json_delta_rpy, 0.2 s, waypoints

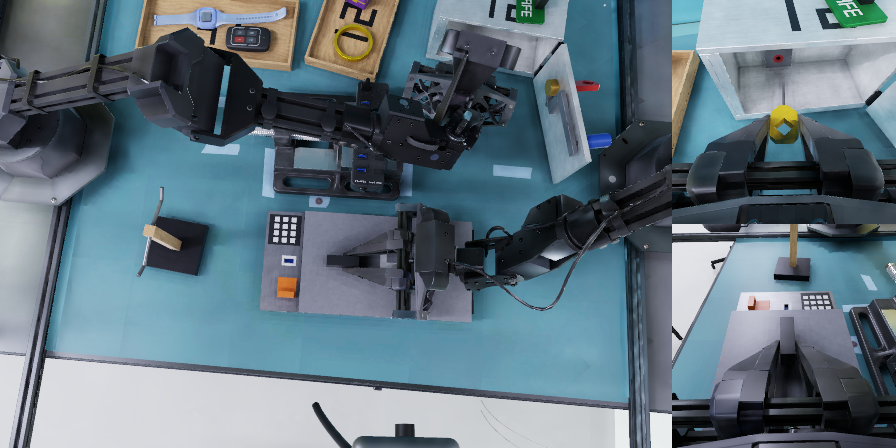R -155 -11 68, -3 93 -36, 100 3 -1, 14. L 154 -157 54, 83 -22 -52, -24 -97 4, 25. Camera -250 14 790, 20 1 -98, 8 -100 1

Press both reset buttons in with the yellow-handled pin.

{"right": {"position": {"x": -0.8, "y": 4.1, "z": -1.4}, "rotation": {"roll": -1.3, "pitch": 0.0, "yaw": 0.0}, "grip": 0.11}, "left": {"position": {"x": 16.4, "y": -1.4, "z": 3.9}, "rotation": {"roll": -1.5, "pitch": -2.4, "yaw": 0.5}, "grip": 0.19}}
